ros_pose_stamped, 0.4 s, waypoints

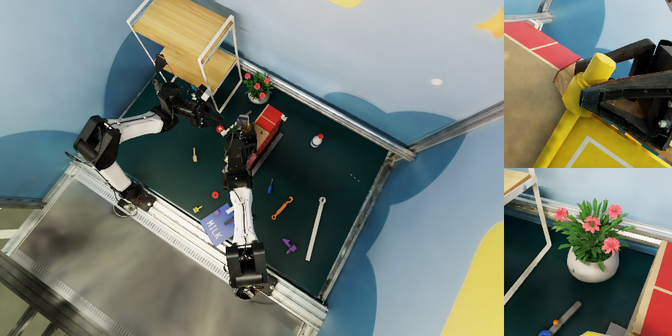R 447 8 213, 87 36 -34, 39 -92 2, 41. L 419 109 204, 24 -97 -3, -85 -22 48, 30. Camera 183 -180 1007, 18 11 -98, 53 -84 1
right_pose: {position: {x: 0.4469, y: 0.0083, z: 0.2125}, orientation: {x: -0.800, y: -0.168, z: -0.565, w: 0.106}}
right_gripper: {position: 0.0413}
left_pose: {position: {x: 0.4190, y: 0.1091, z: 0.2043}, orientation: {x: 0.658, y: -0.290, z: 0.423, w: 0.551}}
left_gripper: {position: 0.0295}

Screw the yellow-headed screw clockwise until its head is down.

right_pose: {position: {x: 0.4374, y: 0.0148, z: 0.2324}, orientation: {x: -0.736, y: -0.325, z: -0.545, w: 0.234}}
right_gripper: {position: 0.0417}
left_pose: {position: {x: 0.4191, y: 0.1091, z: 0.2042}, orientation: {x: 0.658, y: -0.290, z: 0.424, w: 0.550}}
left_gripper: {position: 0.0301}
